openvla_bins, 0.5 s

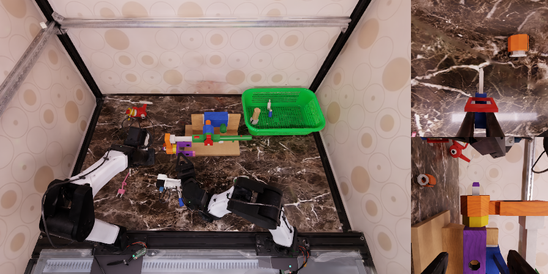R -94 93 862, -30 -79 53, 1 -56 -83, 61. L -247 91 943, 7 14 99, 100 -4 -7, 11. Camera 912, 0 -53 -85

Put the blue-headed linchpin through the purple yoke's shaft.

128 128 128 128 128 128 176 137 119 113 95 133 85 1
